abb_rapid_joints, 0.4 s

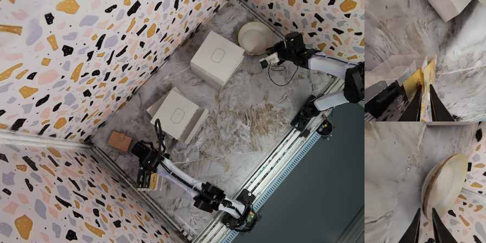R joints -22 89 43 -7 -4 -96, 349 -434 55, 60 -16 -78, 76 -20 62, 22. L joints 7 134 120 -76 -2 66, 450 357 64, 0 2 -100, -87 -50 -1, 14. Camera 367 282 1164, 10 -13 -99, -79 -62 0
T_ROB_R: MoveAbsJ [-21.9,89.2,42.7,-6.6,-3.9,-96.3], vmax, fine, tool0;
T_ROB_R: g_MoveTo 22.4;
T_ROB_L: MoveAbsJ [6.5,134.3,119.8,-75.8,-1.6,66.2], vmax, fine, tool0;
T_ROB_L: g_MoveTo 14.4;

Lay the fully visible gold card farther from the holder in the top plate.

T_ROB_R: MoveAbsJ [-21.4,89.8,42.6,-5.7,-3.3,-95.8], vmax, fine, tool0;
T_ROB_R: g_MoveTo 22.0;
T_ROB_L: MoveAbsJ [6.7,133.7,116.9,-73.4,-1.9,66.0], vmax, fine, tool0;
T_ROB_L: g_MoveTo 13.7;
